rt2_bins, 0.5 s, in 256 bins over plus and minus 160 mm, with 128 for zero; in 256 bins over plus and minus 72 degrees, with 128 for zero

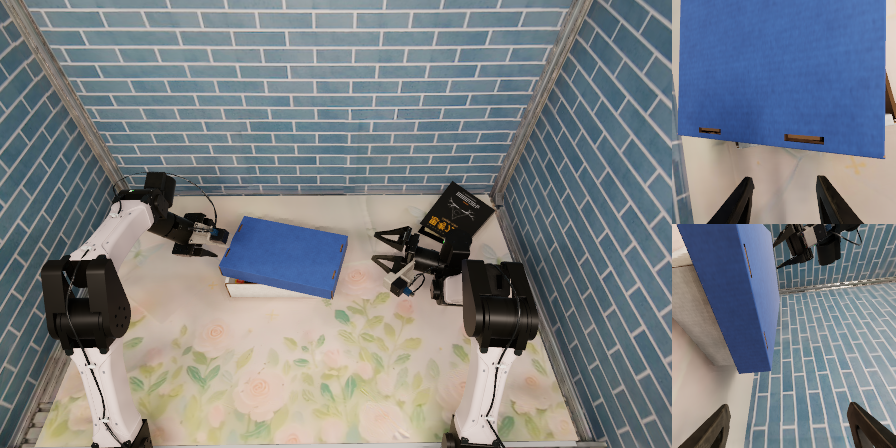R 440 -173 132, 35 93 -3, 10 -1 99, 80. L 464 227 112, 21 -51 -83, -91 20 -35, 46. Camera -119 -62 895, 64 -1 -77, -1 -100 0

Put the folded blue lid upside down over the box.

0 99 158 149 101 172 83 100 127 128 120 128 128 128 127
